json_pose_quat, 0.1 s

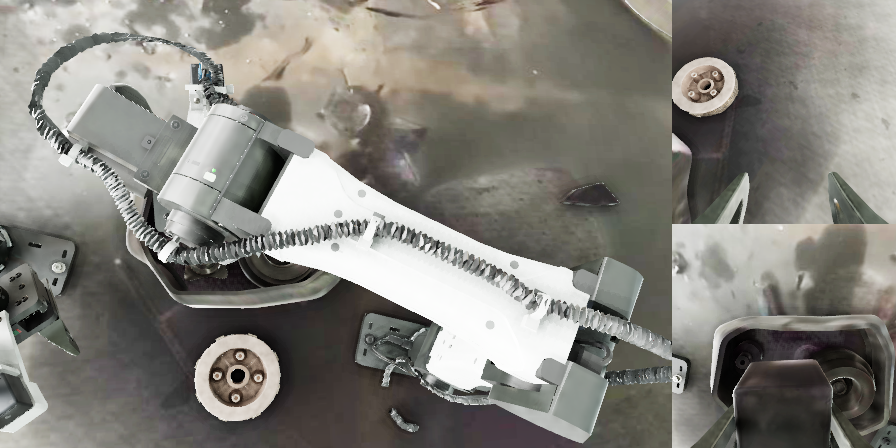R 112 39 152, 21 9 -97, 32 -95 -2, 56. L -95 153 127, -46 -52 -71, -75 66 1, 57. Camera -1 -4 703, 20 -16 -97, 22 -95 21
{"right": {"position": [0.112, 0.039, 0.152], "rotation": [0.027, -0.981, -0.159, -0.109], "gripper": 0.056}, "left": {"position": [-0.095, 0.153, 0.127], "rotation": [0.345, 0.385, -0.842, 0.153], "gripper": 0.057}}

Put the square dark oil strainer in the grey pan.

{"right": {"position": [0.115, 0.038, 0.137], "rotation": [0.014, -0.979, -0.161, -0.121], "gripper": 0.015}}
